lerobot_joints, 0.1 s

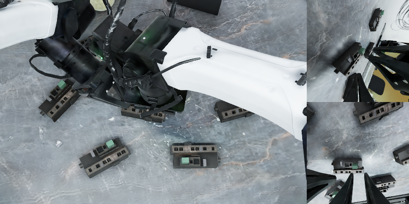R joints 52 114 87 -61 9 63, 254 -18 68, 16 -6 -99, -20 -98 2, 27. L joints -24 120 77 -59 54 14, 256 49 56, -42 -69 -58, -30 -50 81, 0. Camera -5 -1 701, 37 -1 -93, 0 -100 1
{"right_j1.pos": 51.5, "right_j2.pos": 113.6, "right_j3.pos": 86.6, "right_j4.pos": -60.6, "right_j5.pos": 9.2, "right_j6.pos": 63.0, "right_grip.pos": 28, "left_j1.pos": -23.6, "left_j2.pos": 119.8, "left_j3.pos": 76.6, "left_j4.pos": -58.9, "left_j5.pos": 53.6, "left_j6.pos": 14.4, "left_grip.pos": 0}

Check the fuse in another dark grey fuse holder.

{"right_j1.pos": 51.9, "right_j2.pos": 113.6, "right_j3.pos": 87.3, "right_j4.pos": -59.0, "right_j5.pos": 10.4, "right_j6.pos": 62.8, "right_grip.pos": 29, "left_j1.pos": -23.4, "left_j2.pos": 119.4, "left_j3.pos": 77.0, "left_j4.pos": -59.4, "left_j5.pos": 54.5, "left_j6.pos": 14.3, "left_grip.pos": 0}
